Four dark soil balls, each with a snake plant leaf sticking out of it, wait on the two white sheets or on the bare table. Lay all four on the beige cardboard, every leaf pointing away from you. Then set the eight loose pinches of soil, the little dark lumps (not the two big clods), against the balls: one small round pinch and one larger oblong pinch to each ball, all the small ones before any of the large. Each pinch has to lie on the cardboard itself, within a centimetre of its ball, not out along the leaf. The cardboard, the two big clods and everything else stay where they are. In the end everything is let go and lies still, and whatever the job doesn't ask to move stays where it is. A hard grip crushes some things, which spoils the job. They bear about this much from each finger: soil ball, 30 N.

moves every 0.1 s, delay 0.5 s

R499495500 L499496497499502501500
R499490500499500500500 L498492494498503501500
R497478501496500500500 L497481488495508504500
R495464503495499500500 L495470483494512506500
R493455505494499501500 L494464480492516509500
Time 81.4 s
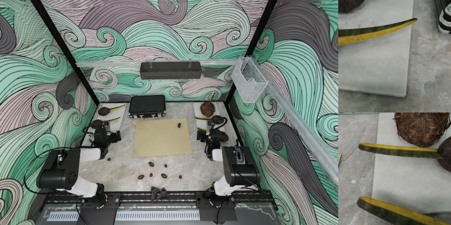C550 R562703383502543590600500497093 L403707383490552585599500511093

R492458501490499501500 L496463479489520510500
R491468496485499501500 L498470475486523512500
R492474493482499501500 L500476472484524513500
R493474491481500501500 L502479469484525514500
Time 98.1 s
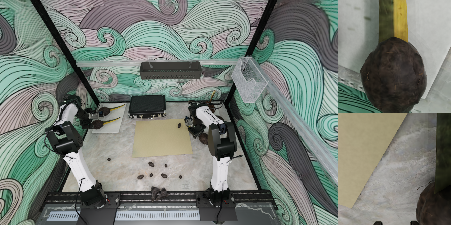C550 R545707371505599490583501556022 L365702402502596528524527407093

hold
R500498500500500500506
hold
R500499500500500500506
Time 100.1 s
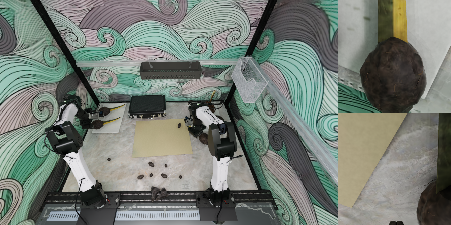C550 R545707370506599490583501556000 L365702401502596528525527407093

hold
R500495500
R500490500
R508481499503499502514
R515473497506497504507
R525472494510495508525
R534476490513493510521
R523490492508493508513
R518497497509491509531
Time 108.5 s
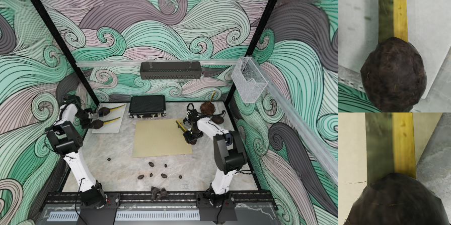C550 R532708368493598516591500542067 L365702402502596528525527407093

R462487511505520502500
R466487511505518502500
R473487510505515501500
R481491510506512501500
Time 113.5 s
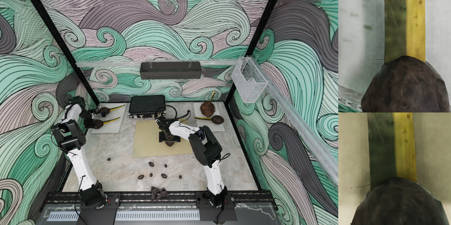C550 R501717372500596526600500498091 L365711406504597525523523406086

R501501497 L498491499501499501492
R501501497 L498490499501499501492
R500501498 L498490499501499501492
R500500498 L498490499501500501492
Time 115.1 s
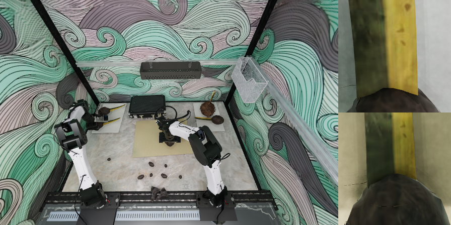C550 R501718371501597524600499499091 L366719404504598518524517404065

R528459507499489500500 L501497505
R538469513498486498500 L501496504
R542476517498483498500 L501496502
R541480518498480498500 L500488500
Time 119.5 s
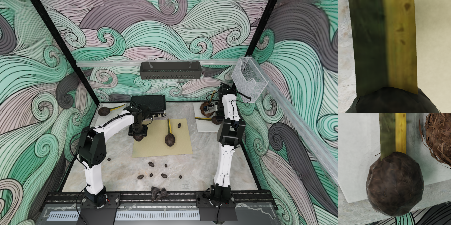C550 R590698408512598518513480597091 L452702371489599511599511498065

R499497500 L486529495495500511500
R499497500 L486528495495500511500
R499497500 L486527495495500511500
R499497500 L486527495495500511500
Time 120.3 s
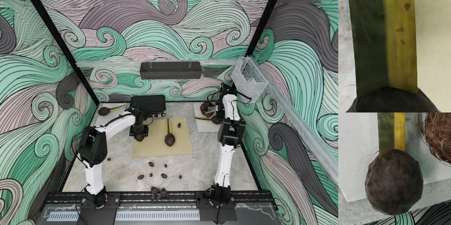C550 R590698408512598518513480597091 L452704372488599511599512500065

R500498500 L499497501
R499498500 L500498501
R499498500 L500498500
R500498500 L501498500
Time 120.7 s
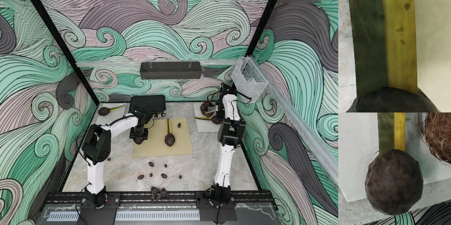C550 R590698408512598518513480597091 L449711370480598507598520499065

R500498500 L500498500
R500498500 L501498500
R500498500 L501498500
R500498500 L501498500
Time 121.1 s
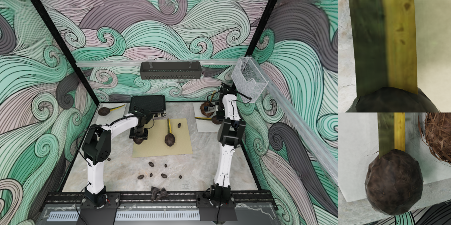C550 R590698408512598518513480597091 L449711371480598508598521499065

L500498500
hold
R501503500 L500502501
R502508501 L501506501
R503517502501501500500 L501510501
R504524504 L501515501
R506525506 L500518500
R507523509 L499521499
R507521509 L499521499
R506524507 L499521499
R505526505 L499518498
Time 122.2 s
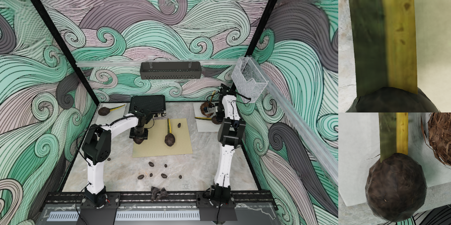C550 R590702408511598517513481597091 L449711371480598509598520499065

R504527505 L499516498
R504529503 L498514498
R503530502 L498513498
R503530500496500501500 L498513497
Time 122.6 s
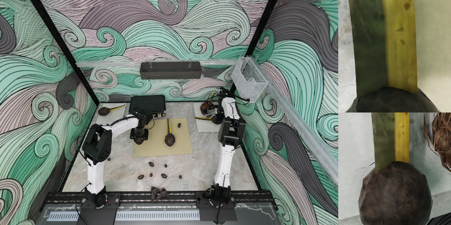C550 R591707410512597520514478597091 L449714372481598509598520499065

R503530499496500501500 L498512496
R502529498495500501495 L498512496498501501527
R502528497495500501495 L498512496498501501527
R501527496495500501492 L498511496498501501515
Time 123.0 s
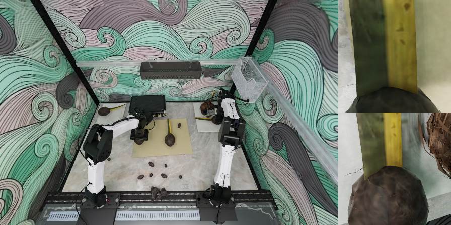C550 R592708412513596523514475596091 L450715372481598510598519499065

R501526496495500501492 L498509497
R501526496495500501492 L499507498
R502522498496500501492 L499505498
R502516500497500500492 L500503498
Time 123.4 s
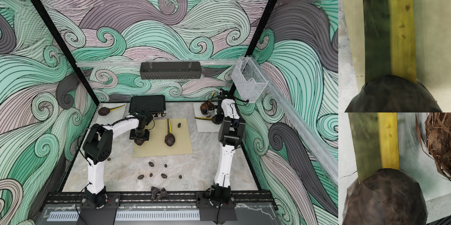C550 R592709412513596524514475596087 L450716372481598510598519499091

R501507500499500500492
R500498500500500500492
R500496500500500500492
R500497499500500500492
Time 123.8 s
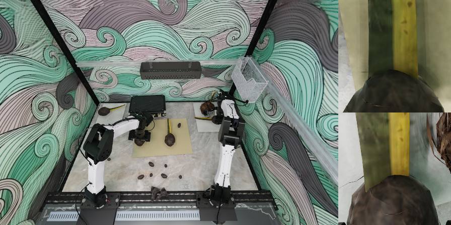C550 R592714411512597520514478597076 L449718371480598509598520499091

R500496500501500500492
R500497500501500500492
R500497500500500500495
R500497500500500500495
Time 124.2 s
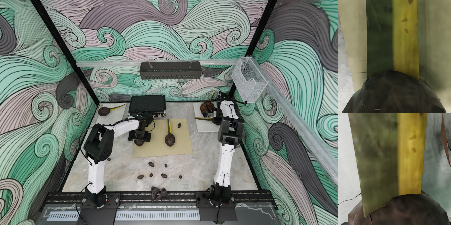C550 R592717411512597519514479597069 L449718371480598509598520499091

R500497500501500500506
R500497500
R500497500 L501494500
R500497500 L501488499
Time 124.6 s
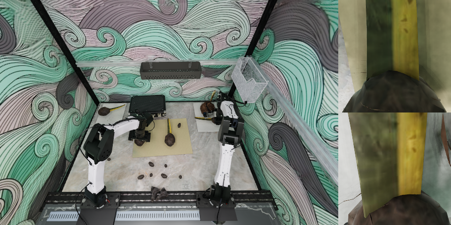C550 R592717411512597519514479597066 L449718371480598509598520499091

R500497500 L503473499
R500497500 L506459499
R500497500 L509450500
R500497500 L504446499502503500500
R500497500 L497445497502505501500
R500497500 L483449503503507502500
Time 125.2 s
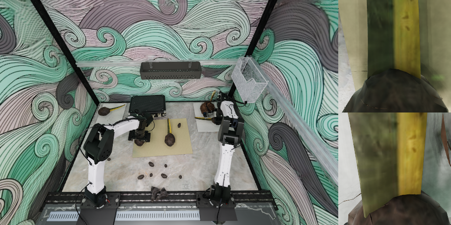C550 R592717411512597519514479597067 L449717370479598507598521498091

R500497500 L473452510505509502500
R500492500 L464462516506511501500
R500486500 L457470521507511501500
R499473500 L456477524508512501500
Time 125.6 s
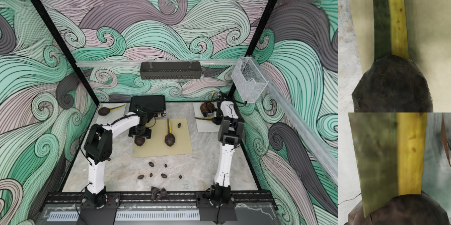C550 R592717411512597519514479597067 L451707372479598508598521496091

R499460499 L458483524509514502500
R492454496501506499500 L461486526510516501500
R484457492502512499500 L462485528511517501500
R474468482501518499500 L463483531512517500500
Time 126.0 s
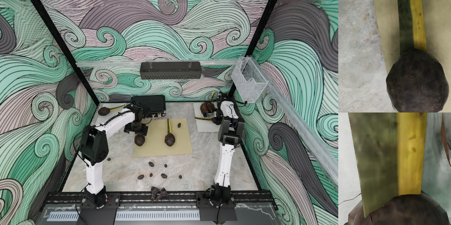C550 R592717411512597519514479597067 L442698375479597511597522488091

R466471477501521499500 L464481532513517500500
R461475476503524498500 L464481532513518500500
R462479480504527497500 L465481532513518499500
R467483482505530497500 L466481532514519498500
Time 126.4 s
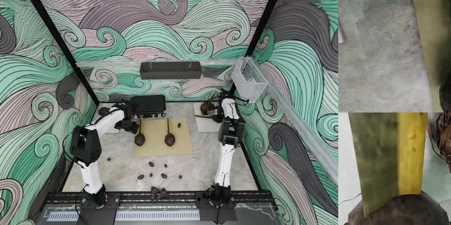C550 R592709410511598518518481596067 L428699380478596515594525477091

R471486484506532496500 L467481532514519498500
R473487483506533496500 L468480532514520498500
R473486483506533496500 L469478534515520498500
R472485485507533496500 L469479534515520498500
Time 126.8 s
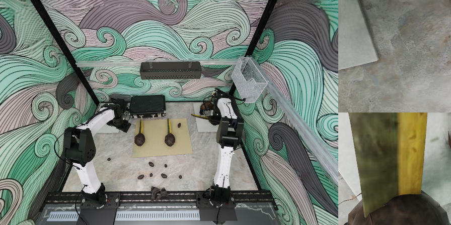C550 R579705400513599511535485593067 L414699387479595523590528466091

R472485483506533496500 L469480534514520498500
R473486480505533496500 L469482534513520497500
R473487478504533496500 L469483536513520497500
R473488477503533496500 L468484538513519497500
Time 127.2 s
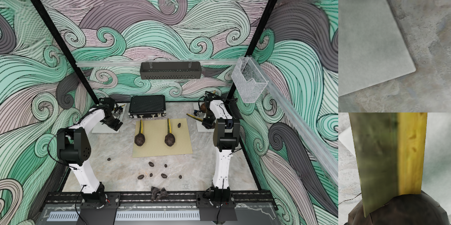C550 R569706393516598506558485580067 L401699393484594531584530455091

R473488476503533496500 L469484538513519498500
R473488475503533496500 L470484539513519498500
R472488474502533496500 L470485539513519498500
R471488473502532497500 L474488541513518497500
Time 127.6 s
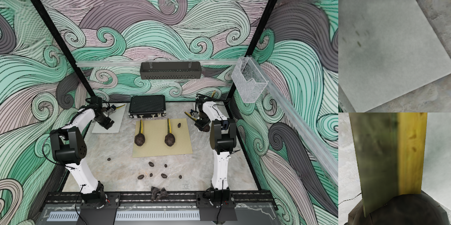C550 R558706387519598503578484560067 L388698399490592539577531445091

R469489472502532497500 L477492541511517497500
R467490470502531497500 L487498543510516497500
R468490471501529497500 L495501542509515496500
R478490478501523497500 L502499530507511496500
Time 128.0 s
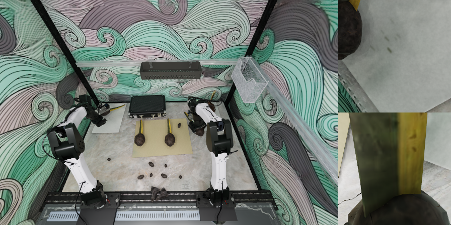C550 R548706380520598497592483536067 L376698408497589545569534436091

R482494482501520497500 L505497523506508496500
R486496484501517497500 L505493518505506497500
R487498484501515497500 L504491520506505497500
R487497486501512497500 L505492518506504497500
